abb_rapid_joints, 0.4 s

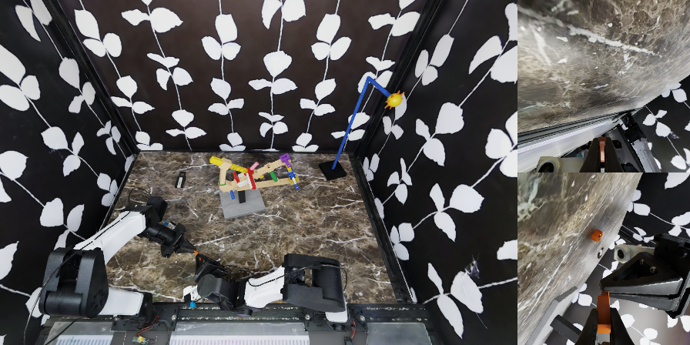R joints 84 109 48 37 43 -101, 161 139 96, 75 59 -31, -7 53 84, 11. L joints -4 82 47 -60 44 -41, 194 175 90, -11 -68 -72, 66 -60 46, 4. Camera -118 -48 892, 64 -1 -77, 0 -100 1
T_ROB_R: MoveAbsJ [83.9,109.2,48.4,36.8,42.9,-101.2], vmax, fine, tool0;
T_ROB_R: g_MoveTo 11.1;
T_ROB_L: MoveAbsJ [-4.4,81.7,47.1,-60.3,43.6,-40.7], vmax, fine, tool0;
T_ROB_L: g_MoveTo 3.8;

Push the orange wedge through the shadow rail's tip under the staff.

T_ROB_R: MoveAbsJ [83.9,109.3,48.1,37.4,42.8,-100.9], vmax, fine, tool0;
T_ROB_R: g_MoveTo 28.7;
T_ROB_L: MoveAbsJ [-4.4,81.7,47.1,-60.3,43.8,-41.1], vmax, fine, tool0;
T_ROB_L: g_MoveTo 0.0;
